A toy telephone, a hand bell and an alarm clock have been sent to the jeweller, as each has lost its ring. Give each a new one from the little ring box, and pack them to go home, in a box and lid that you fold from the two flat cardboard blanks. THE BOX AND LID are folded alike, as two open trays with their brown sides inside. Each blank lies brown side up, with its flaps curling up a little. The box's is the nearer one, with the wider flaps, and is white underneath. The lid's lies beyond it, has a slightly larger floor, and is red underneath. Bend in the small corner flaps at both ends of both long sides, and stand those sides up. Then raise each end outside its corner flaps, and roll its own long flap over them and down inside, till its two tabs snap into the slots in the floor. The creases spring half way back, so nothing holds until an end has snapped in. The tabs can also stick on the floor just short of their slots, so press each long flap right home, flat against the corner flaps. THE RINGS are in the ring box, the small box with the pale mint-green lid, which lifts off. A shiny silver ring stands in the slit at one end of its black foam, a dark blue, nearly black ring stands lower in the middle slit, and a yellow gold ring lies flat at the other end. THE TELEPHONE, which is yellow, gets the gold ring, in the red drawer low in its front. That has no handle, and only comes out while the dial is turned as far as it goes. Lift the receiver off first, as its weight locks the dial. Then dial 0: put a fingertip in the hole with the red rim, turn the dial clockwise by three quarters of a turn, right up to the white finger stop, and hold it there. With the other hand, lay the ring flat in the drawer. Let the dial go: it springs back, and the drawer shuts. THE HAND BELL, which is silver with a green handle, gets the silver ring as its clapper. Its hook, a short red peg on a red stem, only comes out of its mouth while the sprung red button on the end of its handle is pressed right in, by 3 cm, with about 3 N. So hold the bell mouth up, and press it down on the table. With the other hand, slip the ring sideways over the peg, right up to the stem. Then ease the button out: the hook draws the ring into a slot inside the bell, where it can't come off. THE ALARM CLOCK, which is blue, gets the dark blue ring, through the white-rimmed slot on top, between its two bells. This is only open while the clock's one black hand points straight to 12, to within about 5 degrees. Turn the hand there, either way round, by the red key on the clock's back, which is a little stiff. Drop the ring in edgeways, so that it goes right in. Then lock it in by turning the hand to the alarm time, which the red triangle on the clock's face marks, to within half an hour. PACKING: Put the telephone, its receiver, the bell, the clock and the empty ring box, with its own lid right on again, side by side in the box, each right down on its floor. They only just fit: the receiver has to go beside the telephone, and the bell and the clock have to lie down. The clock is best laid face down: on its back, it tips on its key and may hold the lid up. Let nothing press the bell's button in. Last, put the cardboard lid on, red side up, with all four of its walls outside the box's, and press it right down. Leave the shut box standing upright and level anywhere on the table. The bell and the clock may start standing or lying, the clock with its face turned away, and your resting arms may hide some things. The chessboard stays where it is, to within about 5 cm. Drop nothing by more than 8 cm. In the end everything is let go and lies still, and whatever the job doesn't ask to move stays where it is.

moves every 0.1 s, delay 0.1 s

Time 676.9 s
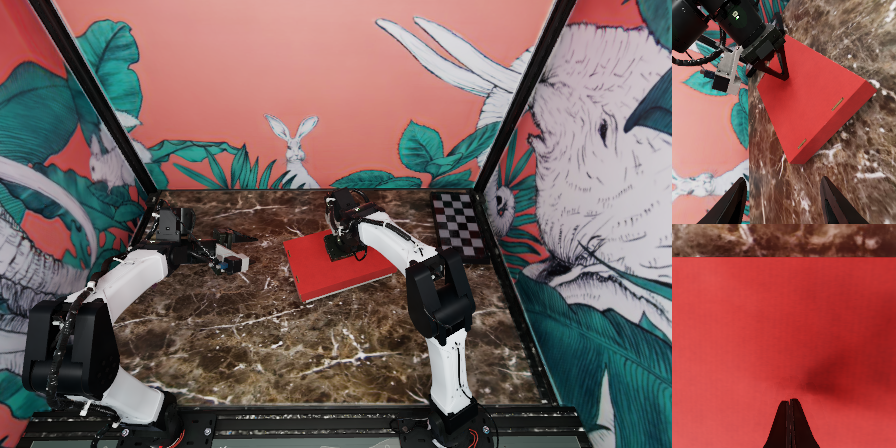C550 R500699388480593529592508538000 L450676375584543533485576437055

R511518519507505492500 L499502499497499500500
R512519518507505492500 L499502499497499500500
R512516518507505492500 L499502499497499500500
R512514517506505493500 L499502499497499500500
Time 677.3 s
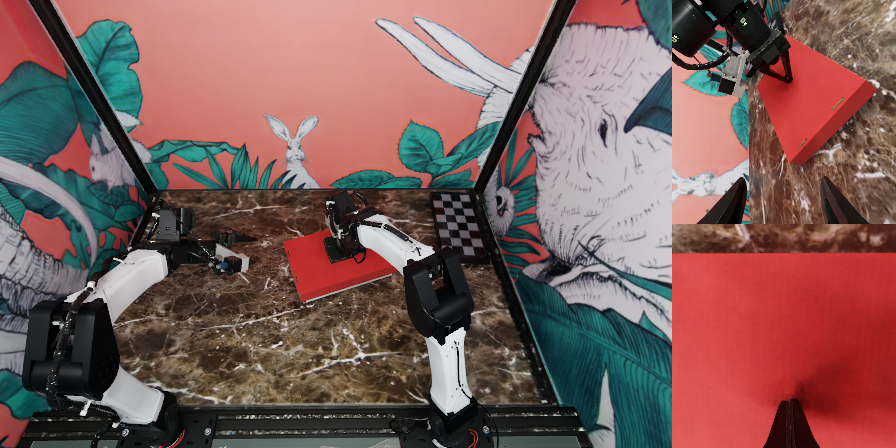C550 R500702388480593530592508538000 L450676375584543533485576437055

R512511518506505493500 L499501499
R512510518506505493500
R512510517506505492500
R512509517506505492500
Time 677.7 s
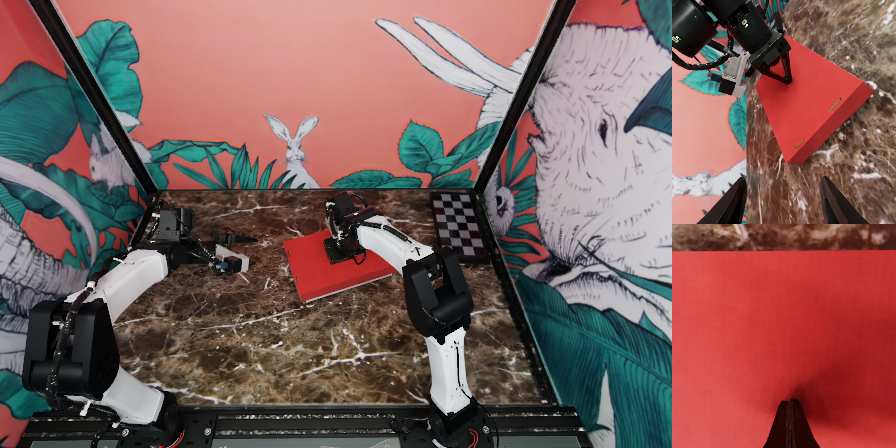C550 R500702388480593530592508538000 L450676374584544533486575436055

R512509517506505492500
R512509517506505492500
R512509517506504492500
R512509517506504492500
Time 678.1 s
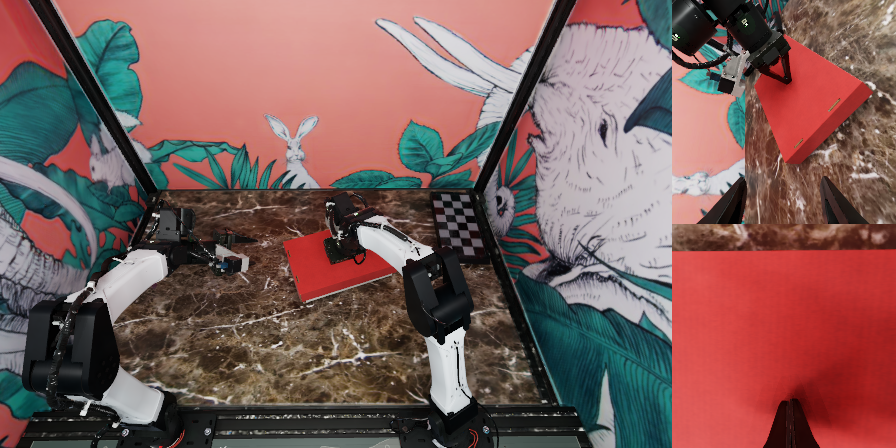C550 R500702389480593530592508538000 L450676374584544533486575435055

R512509516506504493500
R512509515505504493500
R512509514505504493500
R512509512504504493500
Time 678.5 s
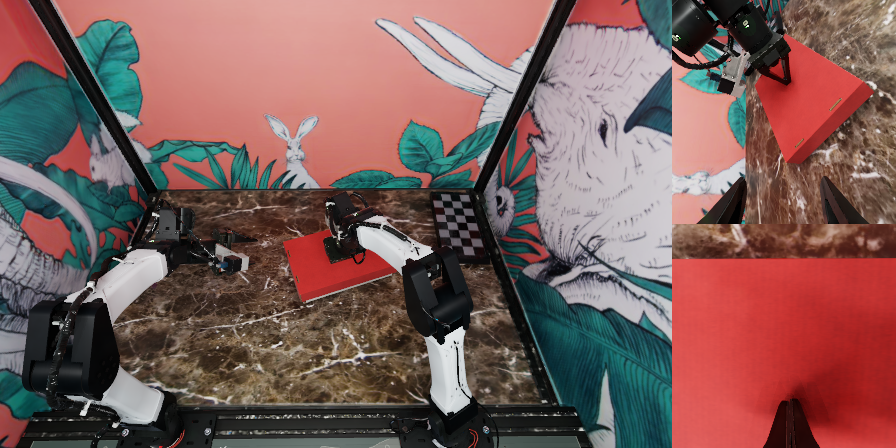C550 R500702390480593532592507537000 L450676374584544533486575435055

R512509512504504493500
R513509512504504493500
R513509512504504493500
R512509512504504493500
R512509512504504493500
R513509512504504493500
R513509512504504493500
R513509512504504493500
R513490512504504493500
R514470511504504493500
R523459509504505493500
R532453506505505495500
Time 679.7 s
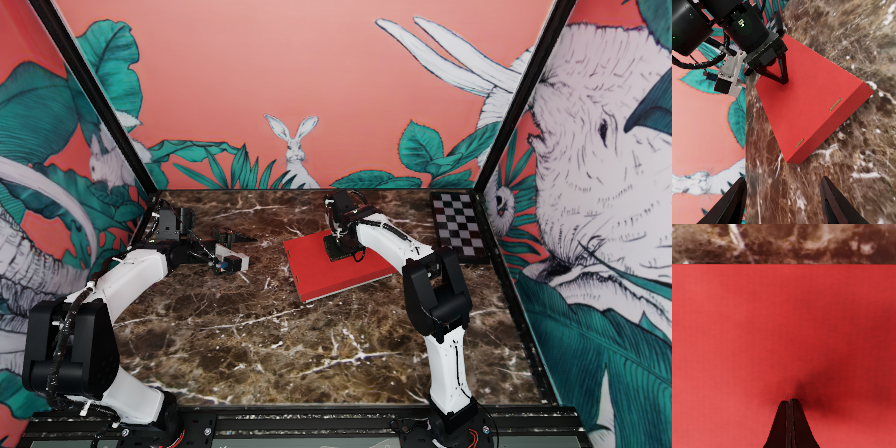C550 R500699391481593532593506537000 L450676374584544533486575435055

R545461499505505495500
R554462497506506496500
R553463497508505496500
R556459495510504497500
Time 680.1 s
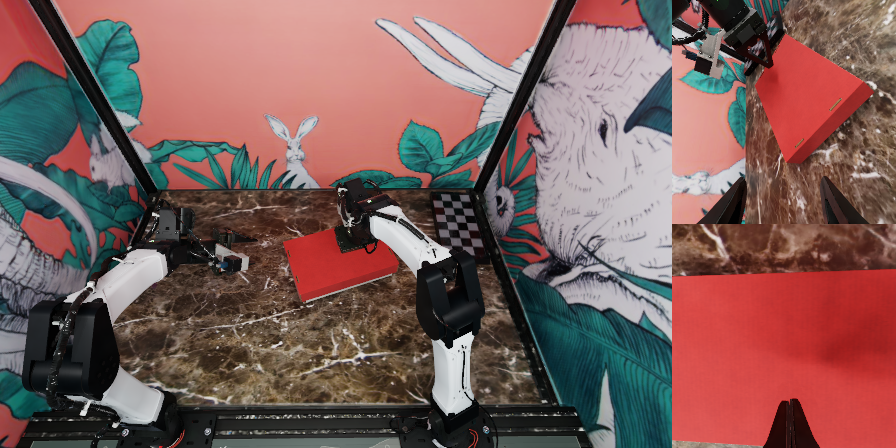C550 R508692391484593534594505533000 L450676374584544533486575435055

R559456493511503497500
R552466494509503497500
R541476498506502497500
R527490499503500496500
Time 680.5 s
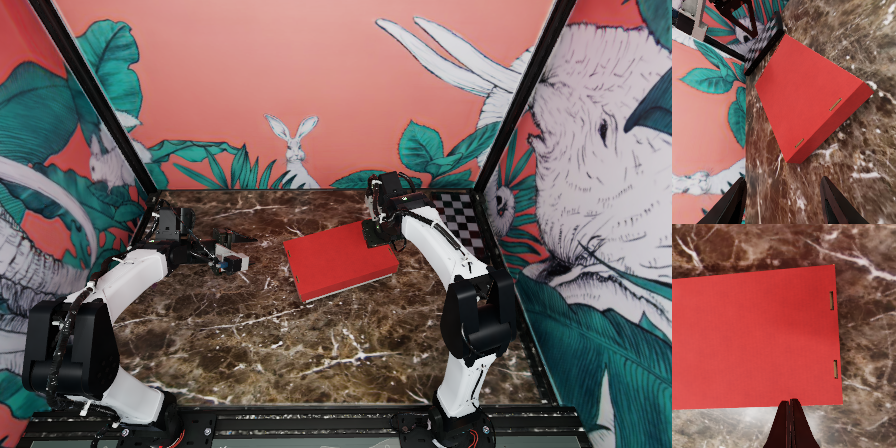C550 R526681389486590542596503527000 L450676374584544533486575435055

R520500498501499496500
R519500497500500496500
R518497498501500496500
R519494500502501496500
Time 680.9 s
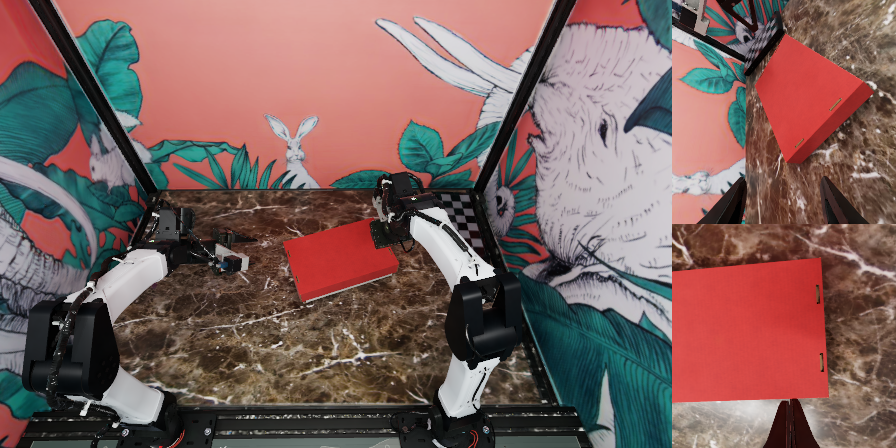C550 R530682388486591540596503527000 L450676374584544533486575435055

R518495500502501496500
R518495499502501496500
R516495499502501497500
R514494499502500497500
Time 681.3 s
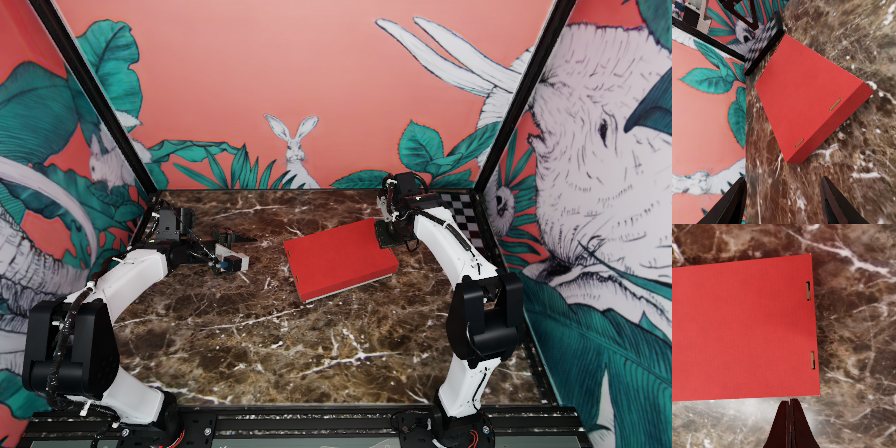C550 R533683388486591539596503526000 L450676374584544533486575435055

R511492500503500497500
R510491500503500496500
R509491500503500496500
R509491500503501496500
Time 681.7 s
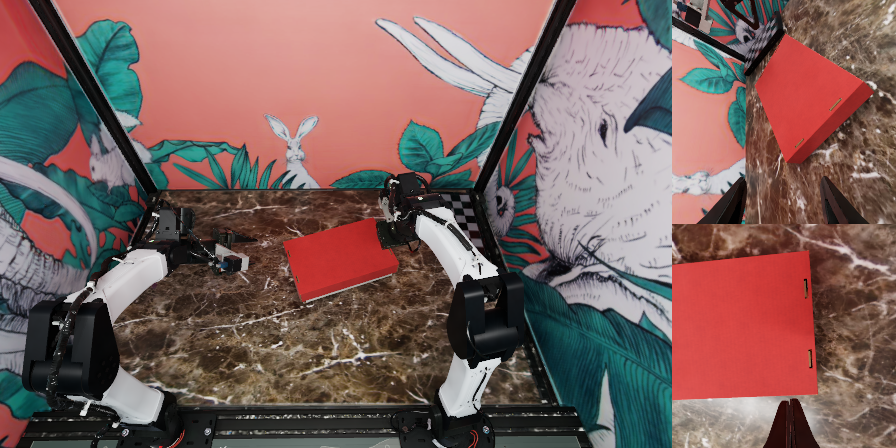C550 R534683388486591539596503527000 L450676374584544533486575435055

R509491500503501497500
R510491500503501497500
R510491501504501497500
R509491500504501496500
R510491500504501496500
R509490501504501497500
R510489502504501497500
R509489502504501497500
R509489502504501497540
R509489502504501496540
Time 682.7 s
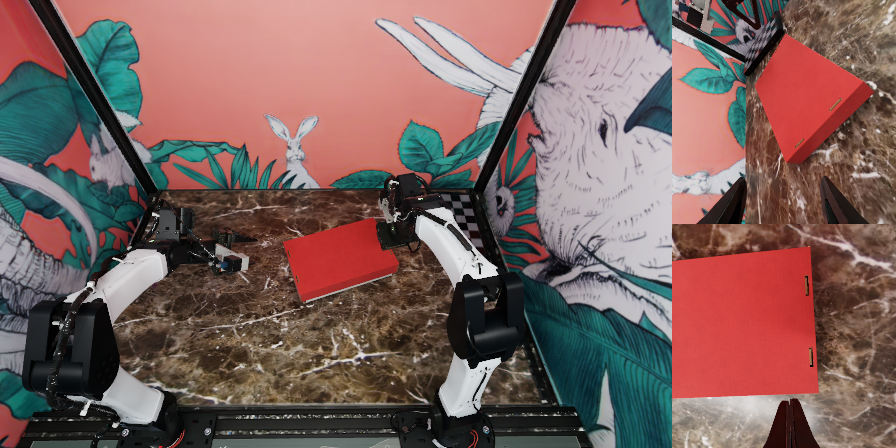C550 R534683388486592538596503527000 L450676374584544533486575435055

R509489502504501497540
R509489502504501497531
R510489502504501497523
R509489502504501497508
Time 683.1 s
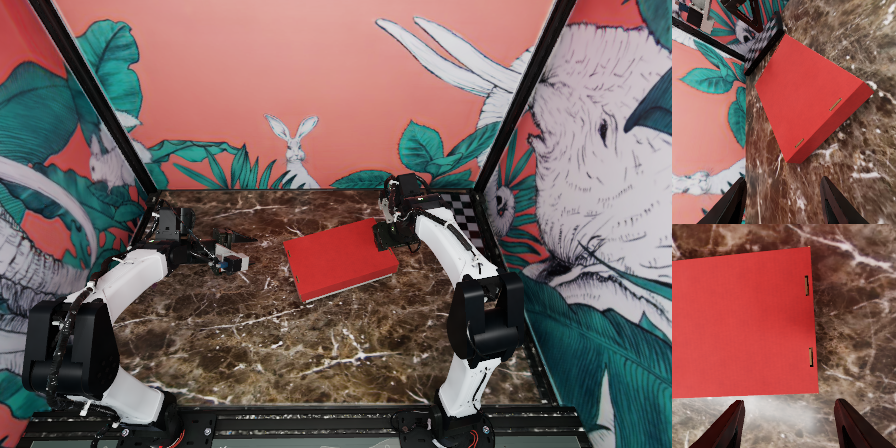C550 R534683388486592538596503527066 L450676374584544533486575435055

R509489502504501496500
R509489502504501496500
R509489502504501496500
R510489502504501497500
R510489502504501497500
R509489502504501497500
R509489502504501497500
R509489502504501497500
R509489502504501497500
R509489502504501497500
R509489502504501497500
R507490501504501497500
R505493501503501498500
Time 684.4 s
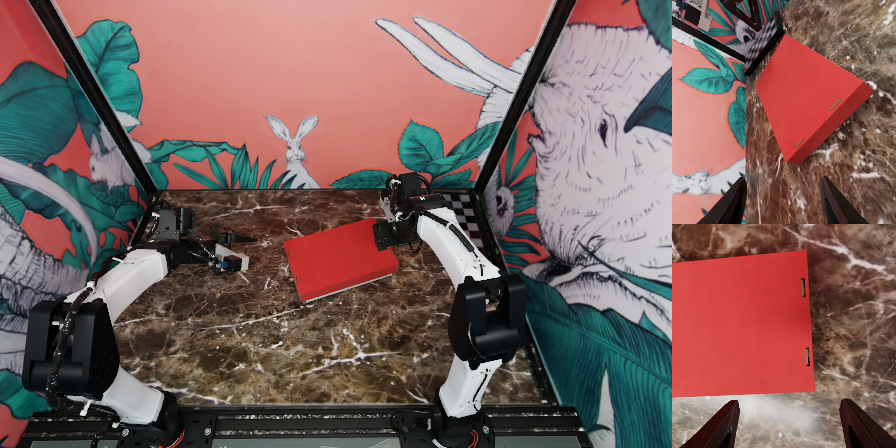C550 R535682388487591540596502527069 L450676374584544533486575435055

R502497501
R501501501
R501502501
R501502501
R501502501
R501502501
R501502501
R500502501
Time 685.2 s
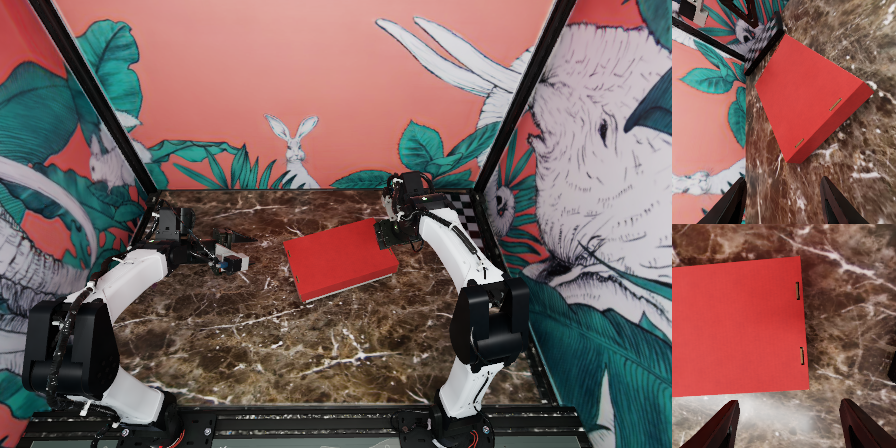C550 R536680388488590541596501526069 L450676374584544533486575435055

hold
R500502501
R500502501
R500502501
R500502501
R500502501
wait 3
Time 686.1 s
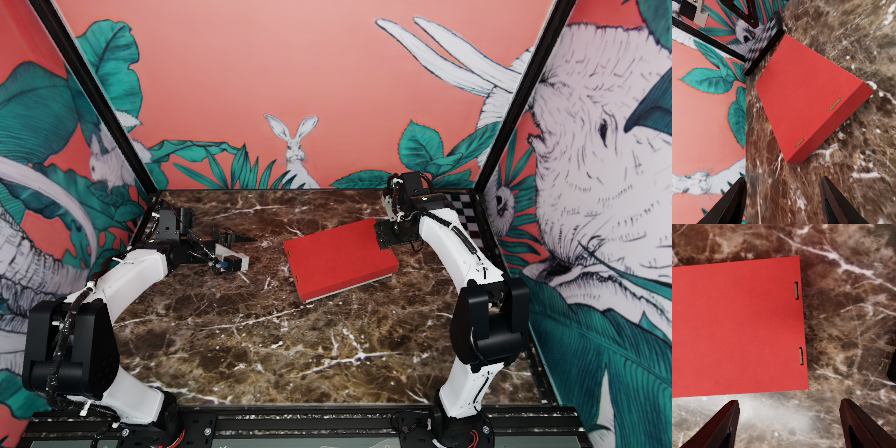C550 R536680388488590542596500526069 L450676374584544533486575435055

hold
hold
hold
hold
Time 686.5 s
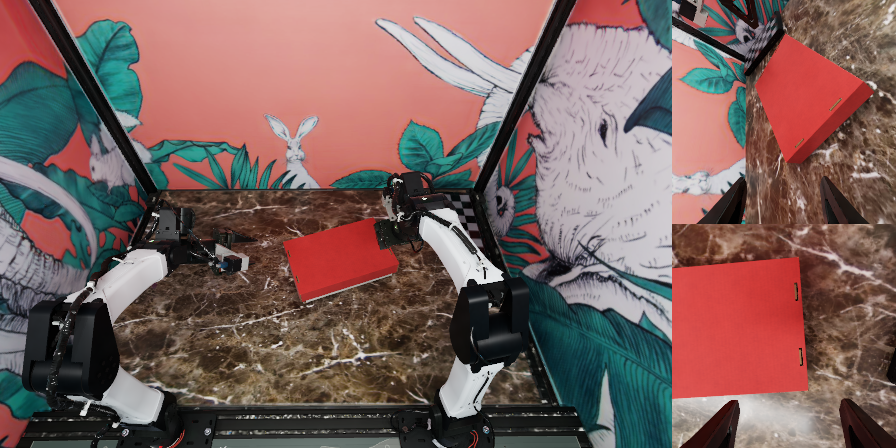C550 R536680388488590542596500526069 L450676374584544533486575435055

done
